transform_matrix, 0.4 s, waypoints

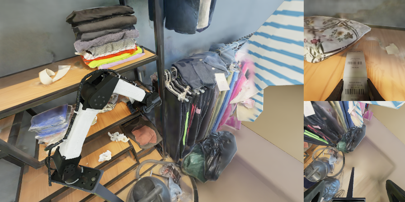R 274 -445 595, 46 0 -89, -1 -100 -1, 94. L 431 320 309, 47 80 -36, 86 -51 -1, 34. Camera -85 9 840, 70 21 -68, 21 -97 -9
right matrix: 0.888 -0.013 0.459 0.274 -0.016 -1.000 0.001 -0.445 0.459 -0.008 -0.889 0.595; gripper: 0.094
left matrix: 0.192 0.860 0.472 0.431 0.307 -0.510 0.804 0.320 0.932 -0.009 -0.362 0.309; gripper: 0.034

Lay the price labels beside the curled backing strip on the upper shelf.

right matrix: 0.888 -0.013 0.459 0.274 -0.016 -1.000 0.002 -0.445 0.459 -0.009 -0.888 0.595
left matrix: 0.185 0.859 0.478 0.432 0.309 -0.512 0.801 0.320 0.933 -0.001 -0.360 0.324; gripper: 0.028
